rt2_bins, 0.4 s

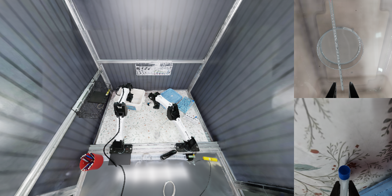R 430 -73 26, 4 -25 -97, 96 -27 11, 12. L 496 262 92, 6 0 -100, 97 -26 5, 16. Camera -121 68 902, 63 -1 -77, -2 -100 0

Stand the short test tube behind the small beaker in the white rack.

0 122 114 175 134 89 81 234 131 114 170 134 105 74 208
